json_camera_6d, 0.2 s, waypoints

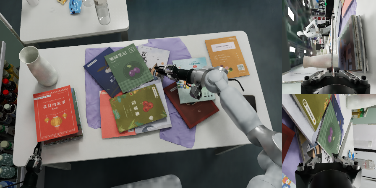R 76 -116 1188, -79 -22 57, -41 -50 -76, 26. L -417 201 1027, 6 -90 43, 0 44 90, 4. Camera 1133, 0 -34 -94
{"right": {"position": [0.076, -0.116, 1.188], "rotation": [-0.450, 0.839, -0.305, -0.411, -0.498, -0.764], "gripper": 0.026}, "left": {"position": [-0.417, 0.201, 1.027], "rotation": [0.998, 0.056, -0.023, -0.003, 0.435, 0.900], "gripper": 0.004}}

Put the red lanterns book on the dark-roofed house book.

{"right": {"position": [0.076, -0.116, 1.188], "rotation": [-0.449, 0.840, -0.306, -0.411, -0.498, -0.764], "gripper": 0.026}, "left": {"position": [-0.415, 0.209, 1.047], "rotation": [0.998, 0.062, -0.028, -0.002, 0.436, 0.900], "gripper": 0.000}}
